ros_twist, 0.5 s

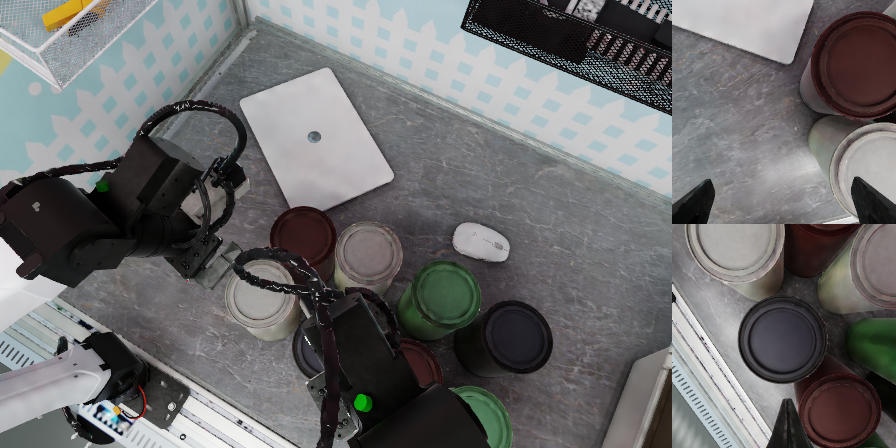R 175 2 214, 16 28 -95, 87 -50 0, 0. L 239 250 188, 39 -9 -92, -24 -97 -1, 99. Camera 135 5 762, 33 17 -93, 48 -88 2

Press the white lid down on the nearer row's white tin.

right_twist: {linear: {x: 0.041, y: 0.214, z: -0.033}, angular: {x: 0.09, y: -0.05, z: 0.16}}
right_gripper: {position: 0.000}
left_twist: {linear: {x: 0.085, y: 0.158, z: -0.001}, angular: {x: 0.00, y: -0.07, z: 0.64}}
left_gripper: {position: 0.100}
